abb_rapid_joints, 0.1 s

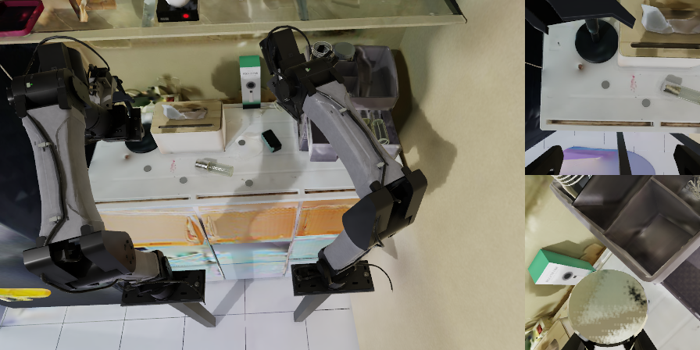R joints 24 86 97 -62 26 70, 372 -131 252, 68 -17 -71, -63 -62 -47, 33. L joints 14 77 99 -85 7 10, 273 269 250, 45 -1 -89, 3 -100 3, 92. Camera -178 -23 779, 52 -3 -85, -6 -100 0
T_ROB_R: MoveAbsJ [24.2,86.4,96.9,-61.7,26.4,70.1], vmax, fine, tool0;
T_ROB_R: g_MoveTo 33.1;
T_ROB_L: MoveAbsJ [13.5,77.2,98.9,-85.3,7.1,10.1], vmax, fine, tool0;
T_ROB_L: g_MoveTo 92.0;

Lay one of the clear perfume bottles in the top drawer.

T_ROB_R: MoveAbsJ [17.4,82.2,100.8,-73.9,17.8,73.5], vmax, fine, tool0;
T_ROB_R: g_MoveTo 27.1;
